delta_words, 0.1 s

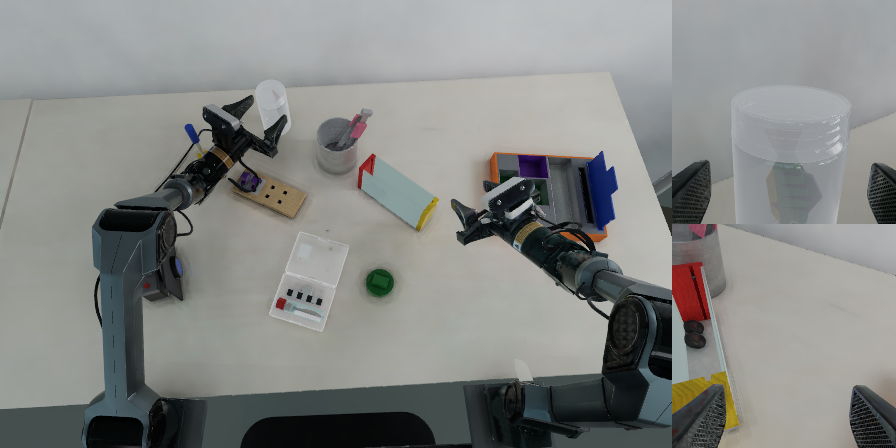R 248 739 367, -43 47 77, 86 -4 51, 68. L -157 780 590, 58 0 81, 81 -1 -58, 87. Camera 860, -1 92 39, 100 1 0

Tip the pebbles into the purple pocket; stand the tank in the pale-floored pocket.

R left 28 down 18 near 15 tipaway 1 ccw 11 tipleft 2 close 1 L right 0 open 1
